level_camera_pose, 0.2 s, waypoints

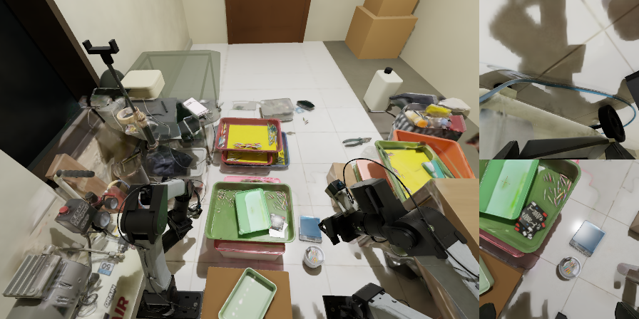R 262 583 256, -22 86 45, 90 1 43, 92. L -296 853 332, -28 89 -36, 72 -5 -69, 68. Camera 1041, -2 76 65, 100 3 0
R566646314478586545590501543092 L426713333472589464572495431068

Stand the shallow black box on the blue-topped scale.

R562650312479588542590500544092 L429706329478591464585500447064
